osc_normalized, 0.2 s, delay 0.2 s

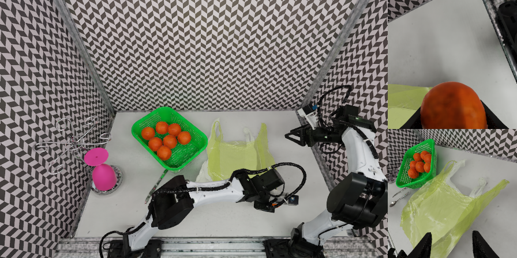R 366 -313 260, 47 67 -58, 60 -72 -35, 48. L 158 -232 106, 8 -62 -78, -94 23 -27, 59. Camera -120 67 903, 63 1 -78, 0 -100 -1

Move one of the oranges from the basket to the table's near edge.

[0.000, 0.000, 0.000, 0.000, 0.000, 0.000, 0.00, 0.014, -0.157, -0.175, 0.003, 0.008, 0.013, -0.11]
